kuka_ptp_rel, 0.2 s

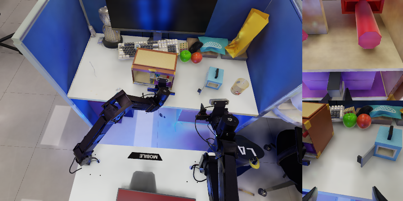R joints -7 26 24 -16 -15 -3, 264 -295 198, 93 12 -33, 12 -99 -2, 57. L joints -50 141 88 26 -39 -16, 481 -76 31, 93 -12 -36, -13 -99 0, 12. Camera -118 -21 908, 48 1 -88, 6 -100 2

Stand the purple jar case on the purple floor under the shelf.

R: GRIP(57.6)
L: PTP_REL {A1 0.38, A2 0.83, A3 1.17, A4 -0.28, A5 0.30, A6 0.18}
L: GRIP(0.0)
